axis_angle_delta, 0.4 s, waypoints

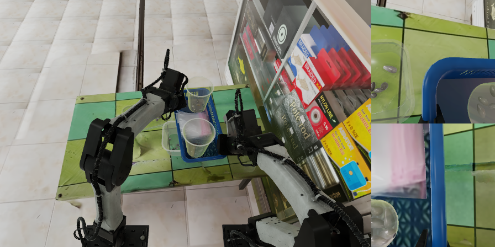R 285 -124 122, 43 32 -84, 11 -95 -30, 11. L 476 43 122, 59 -13 -80, 14 -96 25, 4. Camera -80 17 825, 54 -2 -84, -1 -100 2

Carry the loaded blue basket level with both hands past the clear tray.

right position: -1.0 14.8 0.1; rotation: -0.40 -0.75 0.53 4.1; gripper: 0.0
left position: -2.1 15.8 0.8; rotation: -0.35 -0.67 0.66 4.3; gripper: 0.0
